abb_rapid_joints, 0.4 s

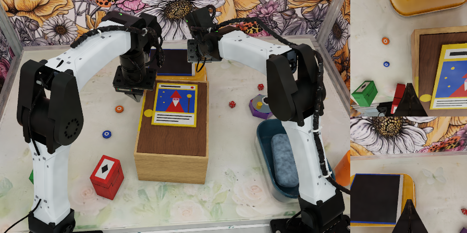R joints 27 128 107 -28 20 22, 549 -89 124, 70 -3 -71, -5 -100 0, 0. L joints -30 115 106 -78 -2 -19, 346 109 151, 7 -1 -100, -19 -98 0, 0. Camera -240 47 813, 61 -4 -79, -6 -100 0
T_ROB_R: MoveAbsJ [26.9,128.1,107.3,-28.0,19.9,22.3], vmax, fine, tool0;
T_ROB_R: g_MoveTo 0.0;
T_ROB_L: MoveAbsJ [-30.2,114.5,106.3,-78.0,-1.8,-19.2], vmax, fine, tool0;
T_ROB_L: g_MoveTo 0.0;

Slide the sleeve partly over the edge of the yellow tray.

T_ROB_R: MoveAbsJ [27.0,130.1,107.5,-25.5,22.2,23.5], vmax, fine, tool0;
T_ROB_L: MoveAbsJ [-32.0,111.7,108.9,-80.0,-3.3,-24.2], vmax, fine, tool0;
